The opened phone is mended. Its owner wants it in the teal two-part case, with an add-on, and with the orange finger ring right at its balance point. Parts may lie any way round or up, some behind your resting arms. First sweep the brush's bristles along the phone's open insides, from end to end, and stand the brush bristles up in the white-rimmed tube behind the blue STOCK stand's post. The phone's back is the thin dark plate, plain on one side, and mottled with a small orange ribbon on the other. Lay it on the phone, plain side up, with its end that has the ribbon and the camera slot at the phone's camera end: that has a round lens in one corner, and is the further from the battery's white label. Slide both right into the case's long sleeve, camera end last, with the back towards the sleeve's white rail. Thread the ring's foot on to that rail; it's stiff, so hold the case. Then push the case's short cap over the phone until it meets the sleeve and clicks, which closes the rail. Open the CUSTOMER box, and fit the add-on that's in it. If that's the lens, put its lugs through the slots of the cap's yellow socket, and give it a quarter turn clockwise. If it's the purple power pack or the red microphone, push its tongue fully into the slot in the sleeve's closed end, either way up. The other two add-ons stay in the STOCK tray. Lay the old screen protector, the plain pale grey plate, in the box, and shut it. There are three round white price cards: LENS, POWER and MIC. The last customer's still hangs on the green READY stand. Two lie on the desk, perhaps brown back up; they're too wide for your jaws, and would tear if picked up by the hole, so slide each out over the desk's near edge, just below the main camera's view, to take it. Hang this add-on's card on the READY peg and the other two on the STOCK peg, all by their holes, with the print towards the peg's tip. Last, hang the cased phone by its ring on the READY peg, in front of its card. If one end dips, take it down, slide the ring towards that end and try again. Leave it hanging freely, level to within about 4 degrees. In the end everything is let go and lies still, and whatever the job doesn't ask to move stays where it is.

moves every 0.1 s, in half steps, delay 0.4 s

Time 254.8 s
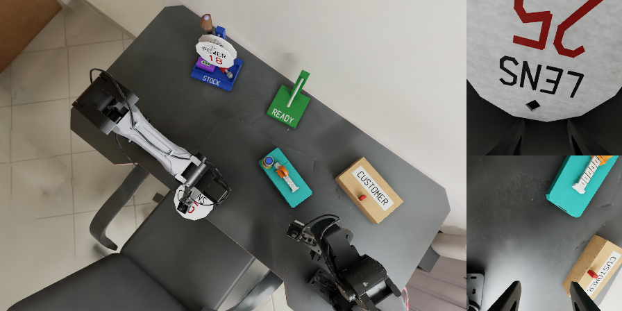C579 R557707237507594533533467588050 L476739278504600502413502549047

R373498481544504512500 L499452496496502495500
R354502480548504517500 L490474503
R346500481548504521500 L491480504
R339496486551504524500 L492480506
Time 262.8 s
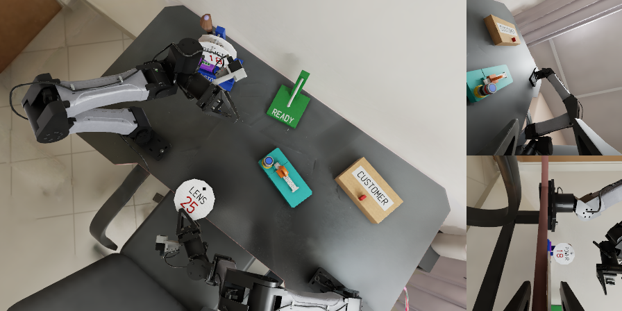C579 R456740253465501594498400500031 L501680309576516436488408463059

R498494501
R498494501
R497494500
R497494500
R498494501501500502470
R498496501501500502470
R500498500501500502488
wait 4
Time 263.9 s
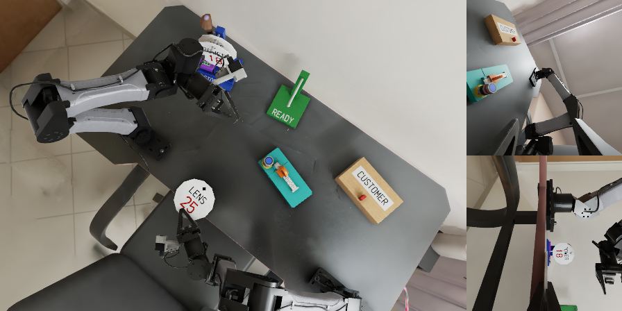C579 R456739253465500594499400500002 L501680309576516436488408463059

hold
hold
hold
hold
R500504500
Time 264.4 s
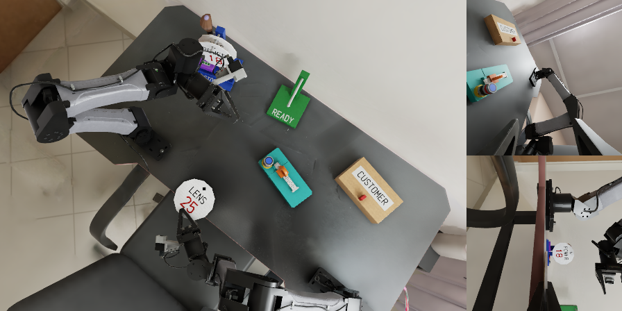C579 R456739253465500594499400500002 L501680309576516436488408463059

R499504498
R500504500
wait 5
R497482500499500496498
R496462501497500492498
R496444498498500491498
R498428497498498494498
R492426483500494493498
R489438468500490490498
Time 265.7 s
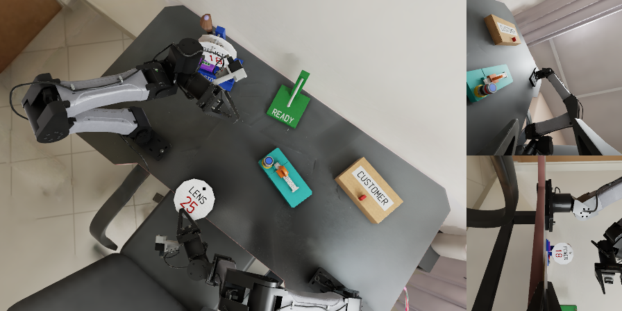C579 R456739254465500594498400500003 L501680309576516436488408463059

R489438448502480486498
R491432434504472485498
R506406428510460487498
R522382433515454494498
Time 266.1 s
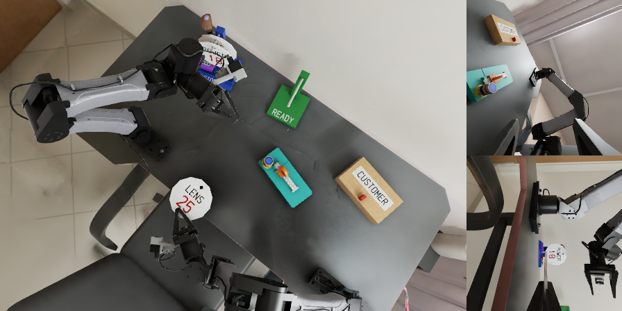C579 R455727254465499594500400499003 L501680309576516436488408463059

R559382455520450493498
R581386471521448494498
R602410496522450493498
R611428511523452490498
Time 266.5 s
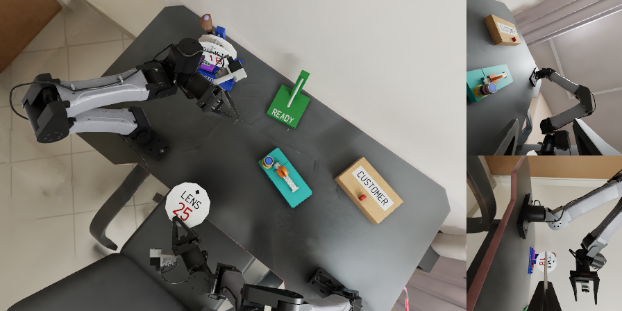C579 R456716246453499588495400496003 L501680309576516436488408463059

R605448513523454490498
R597460509522454489498
R584478509516456488498
R579494508512458486498
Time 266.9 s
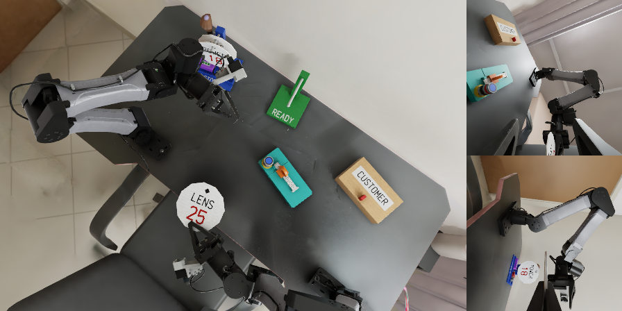C579 R474700246433496574491401486003 L501680309576516436488408463059

R574500509509460486498
R572508509508460484498
R566498515509462486498 L519500496503494498500
R564490522512462489498 L539500488506488495500
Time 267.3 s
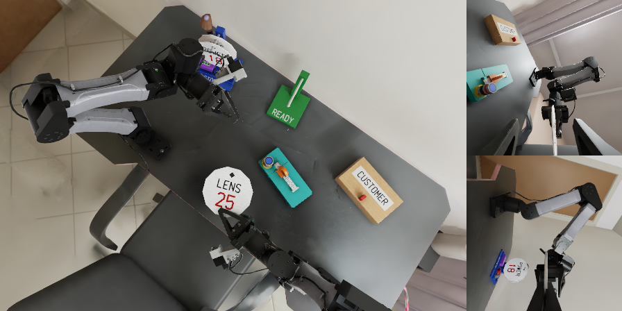C579 R491695253425494565489403478003 L501680309576516436488408463059

R562504526506464488498 L560498473507490492500
R560510533503466488498 L571494464504490489500
R550514530500470490498 L564486469502490489500
R543524527496474488498 L558472477502490486500
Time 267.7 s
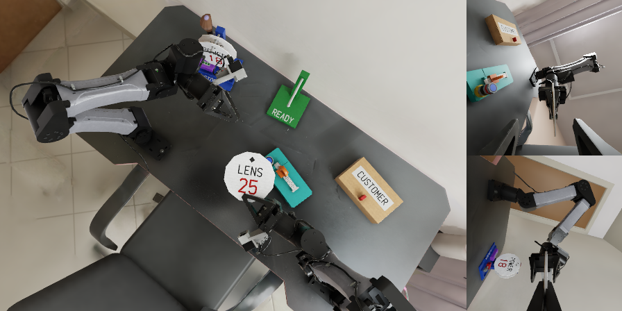C579 R506692262418492557488405470003 L502681309576517437489408463059

R539528525493480490498 L545472483502492486500
R540522530494486492498 L538480481502496489500
R525524516492490496498 L522492489500498493500
R507526500489492498498 L510498497498500494500
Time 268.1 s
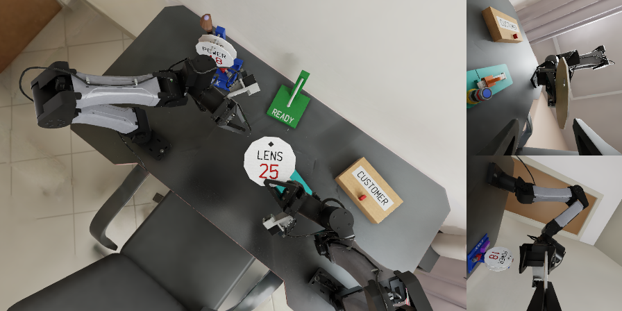C579 R520689272412491548488409461003 L511684301575519437492407463059

R494528489486494498498 L505490504500498490500
R494524492487496500498 L505488504500498490500
R495524494487498500498 L501490502501500492500
R496524495487498500498 L501492502501500492500
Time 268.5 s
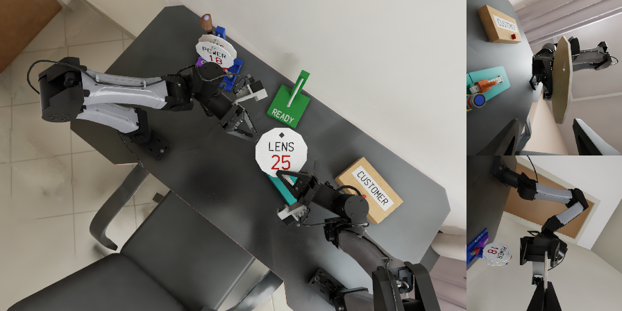C579 R526688276411492544488410458003 L514685298575519436493407464059

R495524496487498500498 L501492502501500492500
R495524496487498500498 L502492499502500493500
R498522497487498500498 L500496500
R499522498487500500498
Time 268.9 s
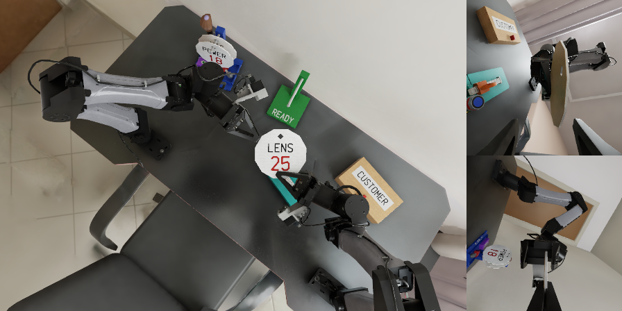C579 R526688275410492543488410458003 L514684298575518436492407464059

R499520498487500500498
R499518498490500500498
R500512500493500500498 L499506498
R500506500 L497506500
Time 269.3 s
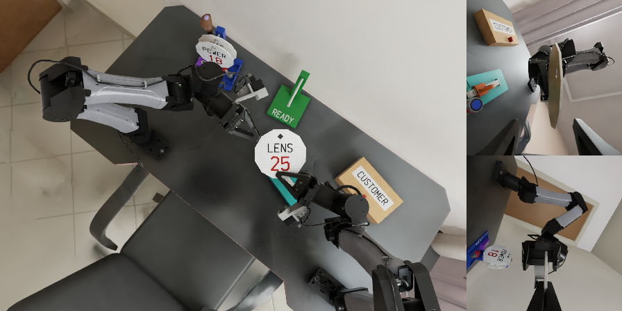C579 R526689275410492543488410459003 L514683298575517436490408463059

L497506500
L498504501
hold
hold
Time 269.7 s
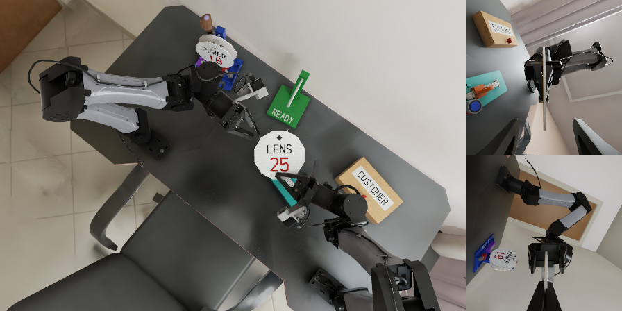C579 R526691275410494543488408463003 L514683298575516436489408463059

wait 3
L517500492499498498500
L532502483499496496500
L542504479498496497492
L542502476496496498492
L539492478496498498485
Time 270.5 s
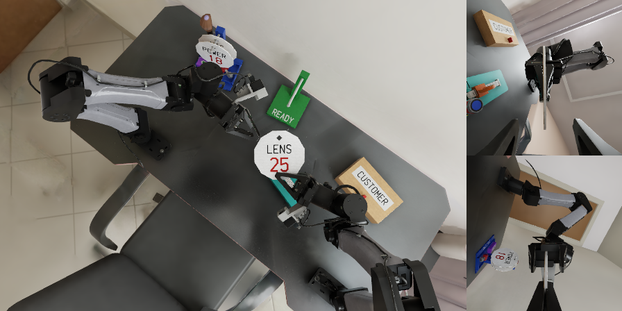C579 R526692275410494543489407464003 L514683298576516437489408463059

L536486478498498497489
L532478486496498495494
L525470494497498492500
L520468500497498492500
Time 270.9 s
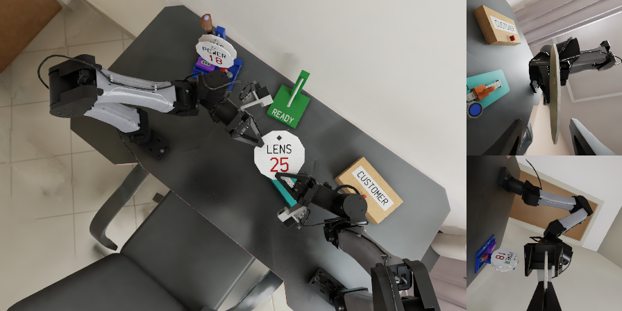C579 R526692275410494543489407464003 L518688295575518436491408463050

L517470500497498492500
L517470500498498494500
L517472500498498494500
L514476499
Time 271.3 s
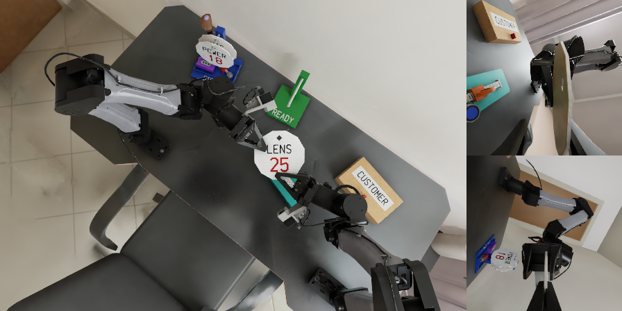C579 R526692275410494543489407464003 L520689292575519436492408463041

L508490497
L503498498
hold
hold
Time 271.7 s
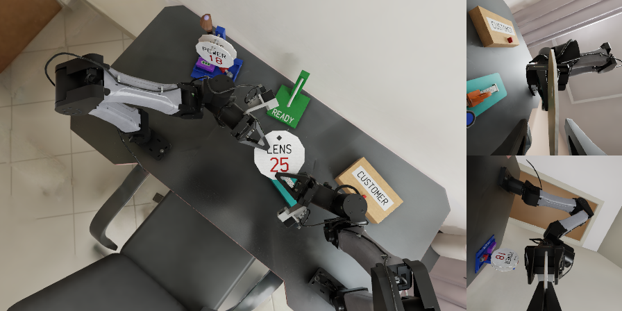C579 R526692275410494543489407464003 L522686293576517437490408463041

hold
hold
hold
hold
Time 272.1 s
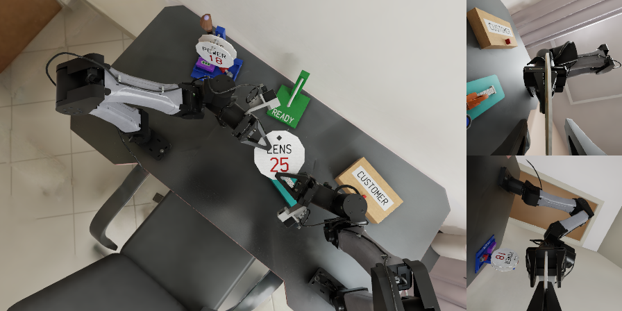C579 R526692275410494543489407464003 L522685292576516437490407464041

L500502500500500500460
L500502500500500500460
L500502500500500500481
hold
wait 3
